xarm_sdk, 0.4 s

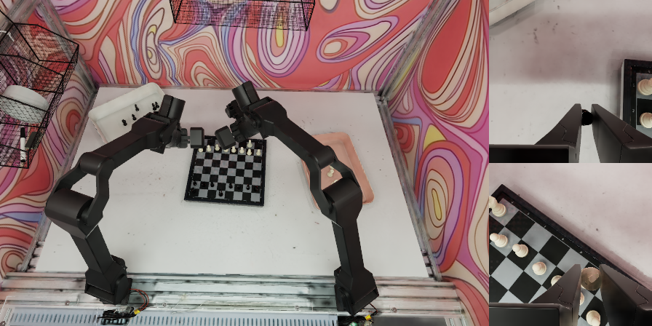R 464 -3 106, 44 29 -85, 55 -84 0, 10. L 442 198 83, 53 3 -85, 4 -100 0, 5. Camera -92 -19 848, 51 0 -86, 3 -100 2
right.set_servo_cartesian([464.2, -3.0, 106.2, -179.9, -31.8, 33.2])
right.set_gripper_position(101)
left.set_servo_cartesian([441.7, 197.6, 82.8, -179.8, -31.8, 2.4])
left.set_gripper_position(53)

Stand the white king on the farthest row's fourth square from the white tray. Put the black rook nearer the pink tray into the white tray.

right.set_servo_cartesian([472.7, 44.6, 86.3, -179.9, -31.9, 36.7])
right.set_gripper_position(0)
left.set_servo_cartesian([512.7, 305.7, 83.5, -179.9, -31.7, 14.1])
left.set_gripper_position(0)
